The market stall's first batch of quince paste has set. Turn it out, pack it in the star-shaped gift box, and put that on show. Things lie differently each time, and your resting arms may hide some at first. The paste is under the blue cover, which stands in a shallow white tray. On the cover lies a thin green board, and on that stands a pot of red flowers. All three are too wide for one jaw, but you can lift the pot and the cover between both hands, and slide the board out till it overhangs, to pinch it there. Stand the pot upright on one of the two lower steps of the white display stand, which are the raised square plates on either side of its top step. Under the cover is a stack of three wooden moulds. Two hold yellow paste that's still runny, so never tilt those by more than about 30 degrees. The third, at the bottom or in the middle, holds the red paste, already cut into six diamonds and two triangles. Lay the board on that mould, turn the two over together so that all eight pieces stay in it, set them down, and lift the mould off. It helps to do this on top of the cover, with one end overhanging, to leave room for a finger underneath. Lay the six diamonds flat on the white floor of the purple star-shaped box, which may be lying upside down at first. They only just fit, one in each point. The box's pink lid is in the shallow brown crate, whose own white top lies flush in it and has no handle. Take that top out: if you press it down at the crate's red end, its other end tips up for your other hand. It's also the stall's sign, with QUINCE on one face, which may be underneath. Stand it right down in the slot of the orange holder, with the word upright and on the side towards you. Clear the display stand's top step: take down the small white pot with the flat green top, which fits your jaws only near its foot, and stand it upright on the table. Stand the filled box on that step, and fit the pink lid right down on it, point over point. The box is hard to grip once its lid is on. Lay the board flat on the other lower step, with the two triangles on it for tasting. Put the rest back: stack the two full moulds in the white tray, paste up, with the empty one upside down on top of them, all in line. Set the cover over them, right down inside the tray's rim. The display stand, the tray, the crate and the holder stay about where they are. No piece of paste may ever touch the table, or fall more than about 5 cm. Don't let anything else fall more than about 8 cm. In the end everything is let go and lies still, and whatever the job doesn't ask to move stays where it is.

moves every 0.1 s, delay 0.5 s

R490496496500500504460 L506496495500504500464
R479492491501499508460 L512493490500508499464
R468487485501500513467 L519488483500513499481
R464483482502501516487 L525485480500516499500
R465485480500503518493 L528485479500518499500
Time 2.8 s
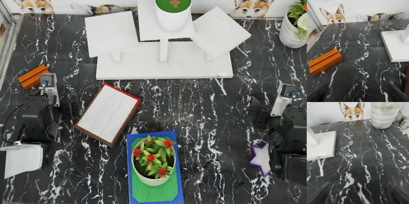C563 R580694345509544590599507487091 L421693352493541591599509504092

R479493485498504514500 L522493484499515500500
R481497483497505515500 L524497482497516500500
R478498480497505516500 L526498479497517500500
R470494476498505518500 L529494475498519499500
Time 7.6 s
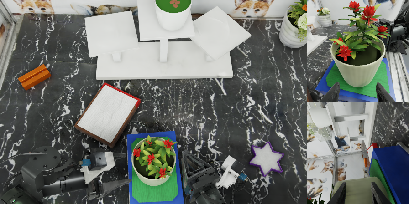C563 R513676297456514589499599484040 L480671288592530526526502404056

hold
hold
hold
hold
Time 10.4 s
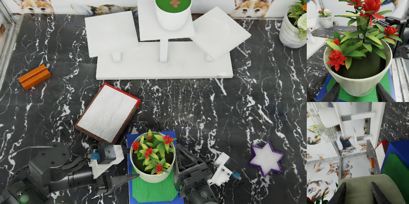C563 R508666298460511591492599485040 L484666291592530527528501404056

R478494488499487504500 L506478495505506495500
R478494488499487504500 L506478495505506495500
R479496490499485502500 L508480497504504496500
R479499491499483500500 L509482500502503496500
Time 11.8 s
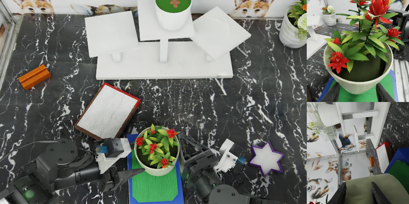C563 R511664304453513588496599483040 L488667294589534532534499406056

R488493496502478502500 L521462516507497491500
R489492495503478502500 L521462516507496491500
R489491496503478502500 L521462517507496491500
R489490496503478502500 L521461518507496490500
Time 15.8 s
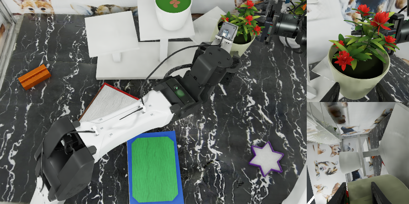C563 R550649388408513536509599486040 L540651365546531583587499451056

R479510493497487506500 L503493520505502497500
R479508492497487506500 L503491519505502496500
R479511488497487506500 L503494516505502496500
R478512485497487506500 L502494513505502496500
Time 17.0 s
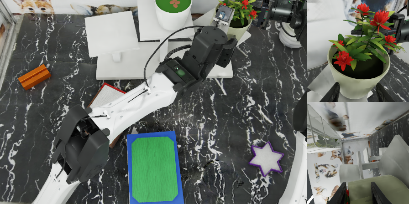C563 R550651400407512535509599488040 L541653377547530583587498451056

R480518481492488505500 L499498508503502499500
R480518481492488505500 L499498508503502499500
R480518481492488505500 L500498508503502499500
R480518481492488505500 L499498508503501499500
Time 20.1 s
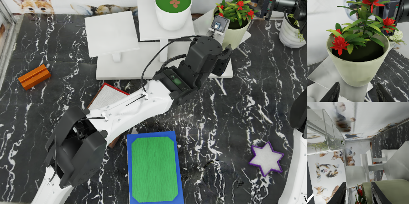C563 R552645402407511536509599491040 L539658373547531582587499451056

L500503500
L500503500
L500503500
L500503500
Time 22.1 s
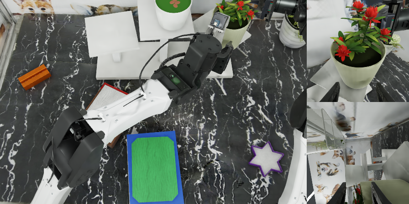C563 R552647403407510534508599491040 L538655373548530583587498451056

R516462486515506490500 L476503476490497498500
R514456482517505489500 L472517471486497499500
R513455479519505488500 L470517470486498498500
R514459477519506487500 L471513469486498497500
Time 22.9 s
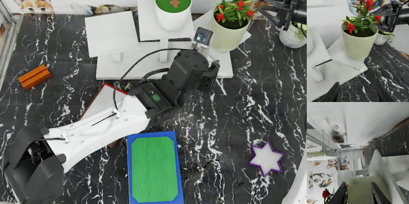C563 R568652402415519550517598491040 L527653355547540578587491452056

R505469473517504486533 L472519468486498498462
R505468479516503488512 L478512476489499498483
R502468477517503487506 L478511477489498498500
R498473475516503486500 L477514475489498498500
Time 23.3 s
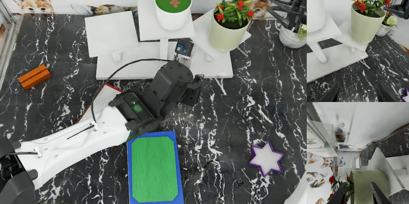C563 R572646395420521556526597500049 L518657346547548574588484455047

R495476470516503484500 L471519470487498499500
R496475477515502486500 L476514477489498499500
R493475476516502486500 L477512478489498498500
R491480474515502485500 L476515475489497498500
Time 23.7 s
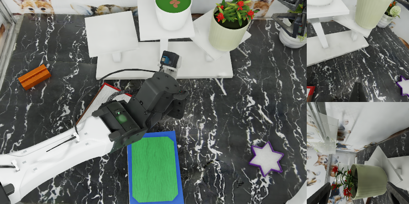C563 R572641388424524560537593510090 L510661337547556568588477458000

R487485469514503484500 L470521469487497499500
R489481477513502486500 L477515476490498500500
R486481476514502485500 L477513477490498499500
R485485476514502484500 L476515475489497499500
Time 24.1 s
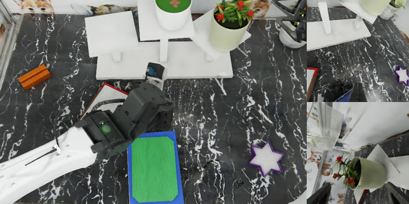C563 R571638381428527565547586517090 L503665329547562562588471462000

R480492470513502483500 L470521469487497500500
R485488478512501486500 L477516475490497500500
R483487480513501485500 L476516475490497500500
R480491481513502484500 L475518474489497500500
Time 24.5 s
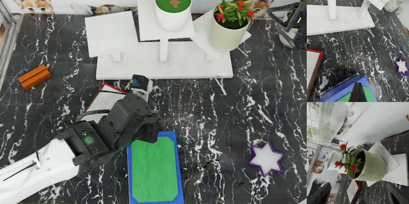C563 R567638373433531568558579522090 L495669321547567557588466467000

R473497477512502483500 L470521468488497500500
R479492482511502486500 L476516475490497500500
R480489488513503486500 L476517474490497500500
R478491492513504485500 L475519473489497500500
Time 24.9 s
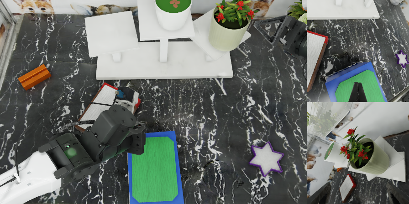C563 R561639365436535569566571526090 L488672314546571552589463472000

R471496491513504484500 L470523468488497500500
R477492494512503487500 L477518475490497500500
R480489500514505488500 L477519474490497500500
R479487506515507487500 L476522472490497500500
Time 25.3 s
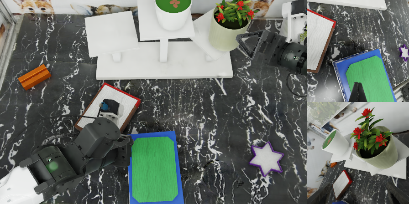C563 R551641359440540569574560530090 L480676306546575548589460478000

R472488508516507486500 L471525466489496500500
R477487506514505489500 L477520473490497501500
R481489514515507489500 L486513484492498502500
R479494520515509488500 L493509493494499503500
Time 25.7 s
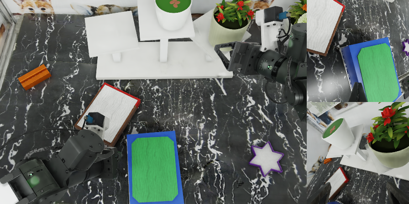C563 R540644356444544571581548535090 L472680298547577543588456483000

R475496522515509487500 L495509496495499503500
R470496523517508486500 L496507497497500502500
R476489527519510487500 L497506497497500502500
R485481526518510491500 L497506497497500502500
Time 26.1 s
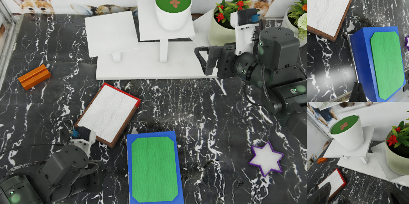C563 R529644355450543575586534538090 L465684291548578540587452488000

R488477526517509493500 L498504498
R492476524515507495500 L498503499
R492477523514506497500 L499502500
R492480518512505498500
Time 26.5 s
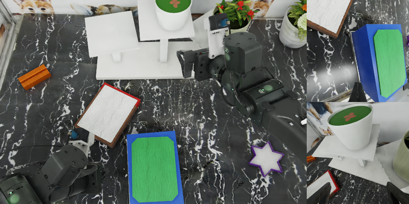C563 R519651359459545579591518537090 L464685290547579538587453490000

R494481516510504499500
R496479516509503501500
R497478516508502502500
R498479515507502502500
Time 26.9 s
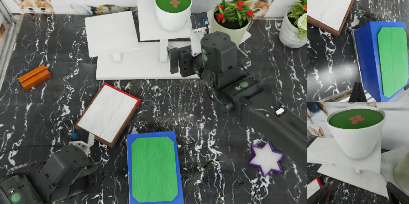C563 R514653366467541585594505534090 L464686289546581537588454491000

R498481514506502502500
R498483514506502502500
R498483513506502503500
R499484510505502502500
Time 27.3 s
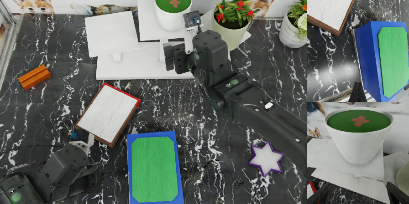C563 R512654369470539587595500532090 L464687289546581536588454492000

R501484508505502502500
R501485507504502502500
R502484506505502502500
R502484506504502502500
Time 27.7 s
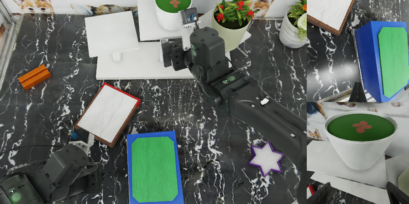C563 R510653371470538588595500532090 L464687289546581536588454492000

R502486506504501502500
R502488505504501502500
R501494503
hold
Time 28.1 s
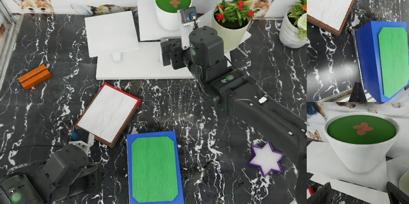C563 R510653372470537588595500532090 L464687289546581536588454492000

hold
hold
R500502499
R500502499
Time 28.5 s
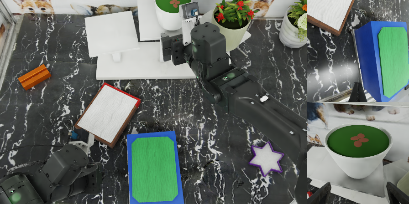C563 R511649374471533590595501531090 L464687289546581536588454492000

R500502499
R500502499
R500502499
R500502499
R500502499
R500502499
R500502499
R500502499
R500502499
R500502499
R500502499
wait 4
R497500506
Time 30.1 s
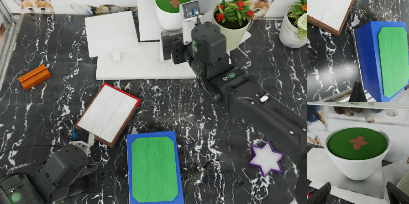C563 R511649374471533590595500531090 L464687289546581536588454491000

R495500512
R492500518
R491497522
R493494521
R494493518
R495494515
R496495510
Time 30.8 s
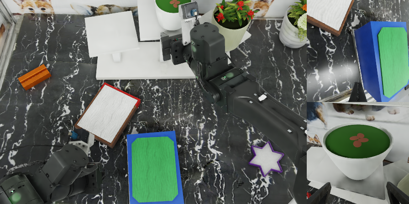C563 R510651375471534590595500531090 L464687289546581536588454491000

R497497509
R497497509
R497497511
R497498512
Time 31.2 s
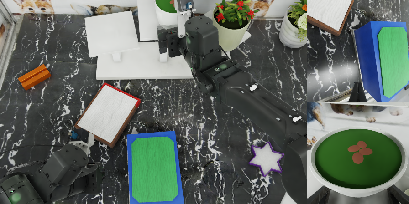C563 R508651381472533590595500530090 L464687289546581536588454491000

R498499510
R498499507
R499498505
R499496504
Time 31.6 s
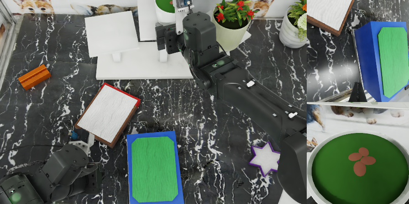C563 R507651383471532590595500530090 L464687289546581536588454491000

R499496504
R499497504
R500498503
hold
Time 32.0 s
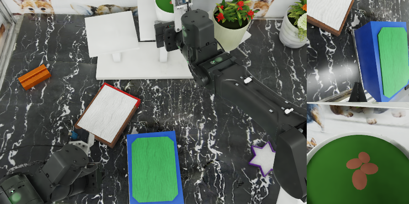C563 R506651385472533590595500530090 L464687289546581536588454491000

hold
hold
hold
hold
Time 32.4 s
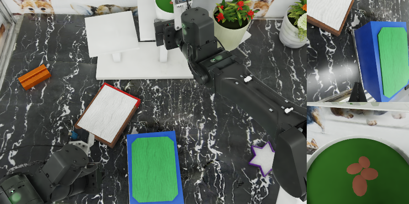C563 R506650386471532590595500530090 L464687289546581536588454491000

hold
R500499500500500500475
R500499500500500500475
R500500500500500500485
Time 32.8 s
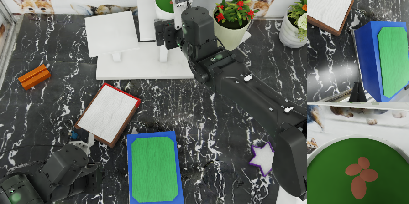C563 R506651386471533590595500531090 L464687289546581536588454491000

R500500500500500500487
R500500500500500500487
R500500500500500500487
R500488499
R501476498
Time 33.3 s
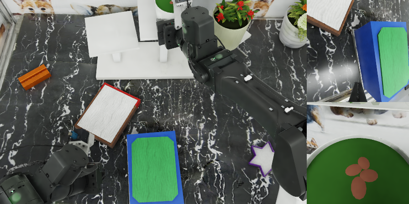C563 R506650386471533590595500531079 L464687289546581536588454491000

R505464487505500499490
R510458476509500498490
R518460465512501497490
R525456459515502498490
R526452458517503499490
R527456460517504501490
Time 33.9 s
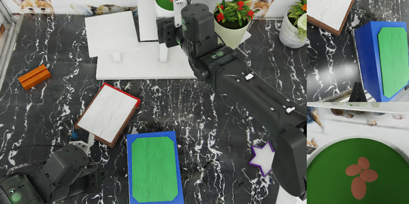C563 R506647387471534590595500531078 L464687289546581536588454491000

R530463462516505502490
R532470463515506502490
R535478466512507504490
R537482468511508505490
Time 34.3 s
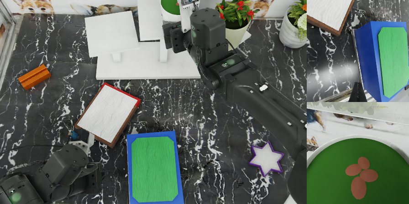C563 R511643378473531591595493531078 L464687289546581536588454491000

R540487469510509506490
R529486478508507506490
R531492482506508507490
R533498484505509509490
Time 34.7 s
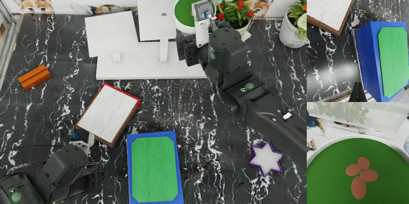C563 R521638365476522595596488527078 L464687289546581536588454491000

R539509480502510510490
R541513483500511511490
R540513487500511513490
R537515491499510514490
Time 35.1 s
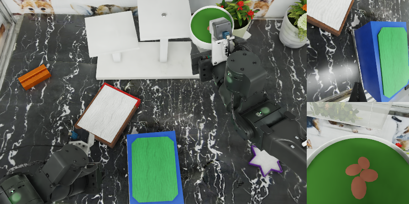C563 R528638358480519596597488522078 L464687289546581536588454491000

R535520496497510514490
R532521500496509514490
R530522502496509514490
R527525506496508513490
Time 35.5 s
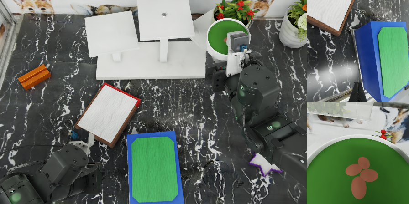C563 R539645353488521597599493514078 L464687289546581536588454491000

R525529511495507512490
R524531515495506511490
R523529518496504510490
R522525519497503509490
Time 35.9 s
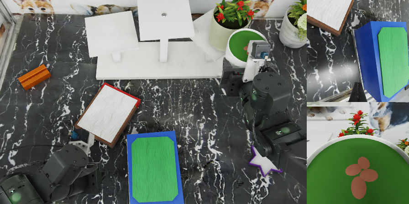C563 R551653353498526596600503501078 L464687289546581536588454491000

R520523521499502508490
R519519524501501505490
R518513527503499504490
R518508530505498502490
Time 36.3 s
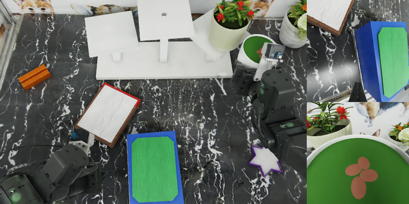C563 R561664357504535594599511491078 L464687289546581536588454491000

R519504531508497500490
R519504531509495497490
R519506531509494495490
R520507529511493493490
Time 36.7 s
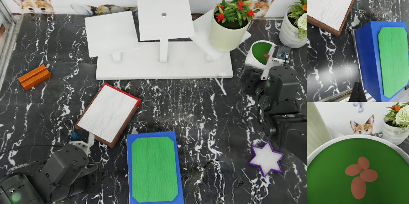C563 R571679364507545589598515485078 L464687289546581536588454491000

R519507528512492490490
R517505525512492490490
R515506523513492490490
R512503521513492490490
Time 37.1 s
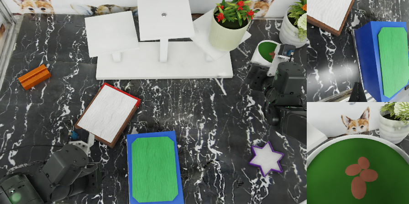C563 R578687371507546589598515485078 L464687289546581536588454491000

R508499517512493492490
R503499512510495494490
R500497510510496496490
R498498508509497497490
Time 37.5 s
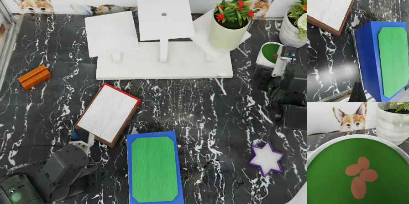C563 R586697377505544590599508490078 L464687289546581536588454491000

R499496505507498498490
R499495504506499499490
R499493504507499499490
R499497503506499499490
